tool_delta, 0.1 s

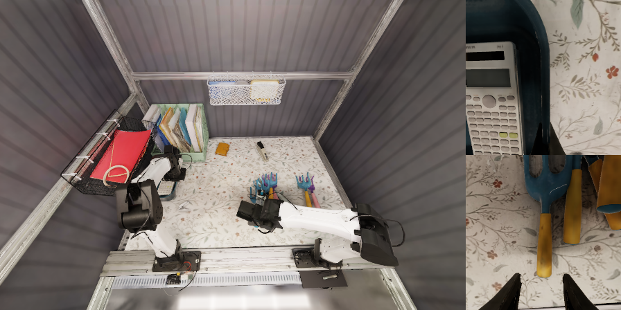R 111 717 207, 1 95 31, 99 2 -10, 43. L -315 729 420, -13 97 19, 99 13 1, 2. Camera 796, -1 78 63, 100 1 0

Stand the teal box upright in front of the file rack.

R501502504497503499499 L512494503501506501498
